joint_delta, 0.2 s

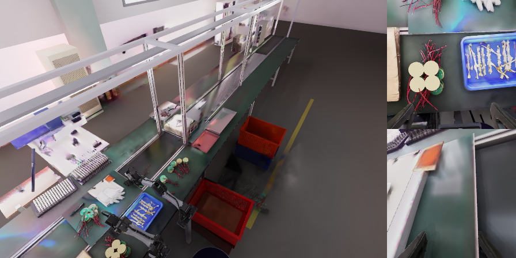R joints 2 166 140 -5 -17 14, 722 -123 15, 81 31 -50, 14 -92 -36, 61. L joints 12 77 98 -84 7 11, 276 234 310, 46 -3 -89, -2 -100 2, 93. Camera -429 343 1705, 41 -61 -68, -83 -56 0

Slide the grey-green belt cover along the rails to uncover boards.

R528474487512464499499
